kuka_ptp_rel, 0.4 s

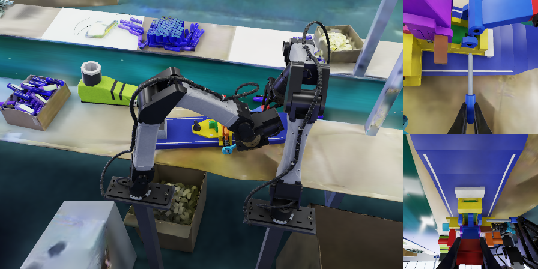R joints 2 110 93 -79 -25 76, 335 -137 122, -11 42 -90, -97 -25 1, 26. L joints -69 102 65 -32 -28 -82, 216 -114 70, 56 -13 -82, 23 -92 31, 11. Camera -579 -89 970, 66 12 -74, 19 -98 0

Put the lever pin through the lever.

R: PTP_REL {A1 -0.06, A2 -0.07, A3 -0.79, A4 1.29, A5 -0.27, A6 -0.05}
R: GRIP(0.0)
L: GRIP(0.0)
